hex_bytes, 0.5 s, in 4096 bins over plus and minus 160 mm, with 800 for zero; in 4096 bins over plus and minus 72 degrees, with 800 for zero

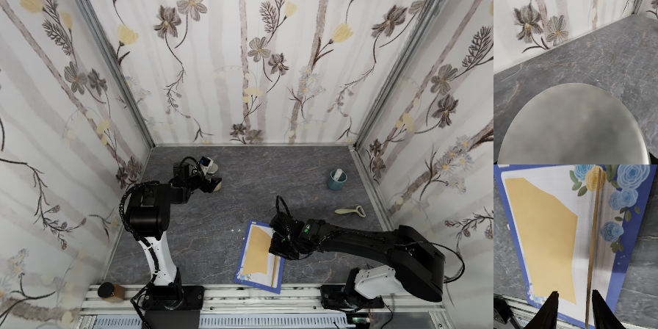R 107 842 275, -35 94 7, 91 35 -20, 29. L -153 812 607, 60 43 67, 75 -1 -67, 73. Camera 900, 0 77 64, 100 0 0

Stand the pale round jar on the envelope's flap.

8055C39AC8038047DCA768D787C7527C67C17EC524
